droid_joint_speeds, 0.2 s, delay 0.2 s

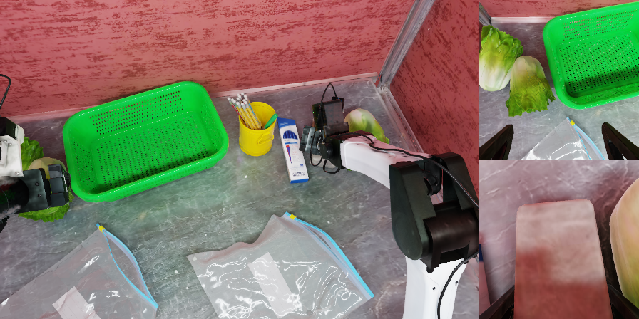R joints 3 126 82 -10 15 22, 535 -319 14, 58 -25 -77, -39 -92 0, 83. L joints 1 84 77 -44 0 -1, 396 304 224, 63 0 -77, 0 -100 1, 92. Camera 66 -7 750, 52 -9 -85, -16 -99 0

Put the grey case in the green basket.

[0.00, 0.00, 0.02, -0.04, 0.01, -0.01, 0.12, 0.00, 0.00, 0.00, 0.00, 0.00, 0.00, 0.00]
